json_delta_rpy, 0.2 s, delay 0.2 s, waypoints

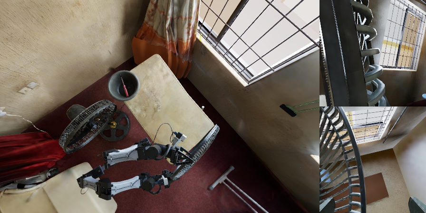R -169 -515 529, -68 -69 27, 10 27 96, 89. L -277 -411 317, -27 -90 34, -92 34 17, 17. Camera 16 -441 1201, 17 -11 -98, -51 -86 1

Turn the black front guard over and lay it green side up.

{"right": {"position": {"x": 9.7, "y": 1.4, "z": -3.0}, "rotation": {"roll": -0.2, "pitch": -0.3, "yaw": 0.0}, "grip": 0.98}, "left": {"position": {"x": 0.3, "y": 0.9, "z": 1.3}, "rotation": {"roll": 0.0, "pitch": 0.0, "yaw": -0.1}, "grip": 0.00}}
